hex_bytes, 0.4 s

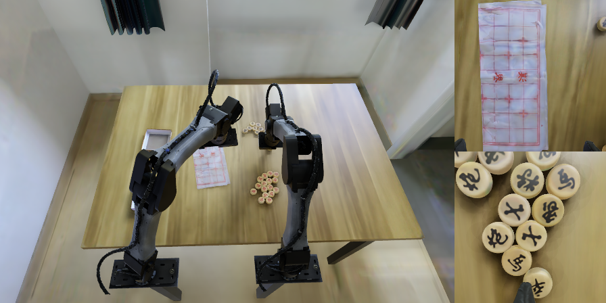R 190 908 645, 1 95 31, 100 -1 1, 0. L -25 776 566, -6 92 38, 99 0 13, 92. Camera 932, 1 83 56, 100 -2 0

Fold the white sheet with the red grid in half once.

7FB80380281D7FA7FBFF4800800800800800800004
